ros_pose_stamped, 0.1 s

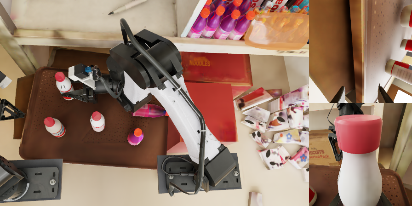R 272 139 405, -3 98 -19, 100 2 -4, 40. L 202 290 348, -7 -76 -65, -10 -64 76, 41. Camera -4 12 1184, 28 -17 -95, -5 -99 16
right_pose: {position: {x: 0.2724, y: 0.1391, z: 0.4054}, orientation: {x: -0.549, y: -0.542, z: -0.432, w: 0.468}}
right_gripper: {position: 0.0400}
left_pose: {position: {x: 0.2018, y: 0.2897, z: 0.3484}, orientation: {x: 0.906, y: -0.059, z: -0.010, w: 0.419}}
left_gripper: {position: 0.0408}

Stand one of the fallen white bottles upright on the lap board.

right_pose: {position: {x: 0.2676, y: 0.1363, z: 0.3956}, orientation: {x: -0.524, y: -0.561, z: -0.433, w: 0.473}}
right_gripper: {position: 0.0000}
left_pose: {position: {x: 0.2019, y: 0.2899, z: 0.3484}, orientation: {x: 0.906, y: -0.059, z: -0.010, w: 0.419}}
left_gripper: {position: 0.0419}
